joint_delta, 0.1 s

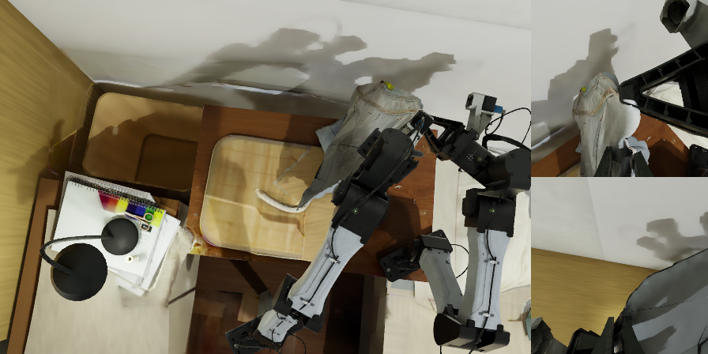R joints -34 51 55 -5 -58 78, 292 -256 409, 91 41 -1, 7 -18 -98, 9. L joints -54 118 145 -65 11 8, 282 -208 386, 31 -74 -60, -92 -39 0, 19. Camera 208 132 1248, 14 -7 -99, -43 -90 0

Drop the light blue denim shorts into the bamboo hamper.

R497499502504498498491 L503499500501497497481
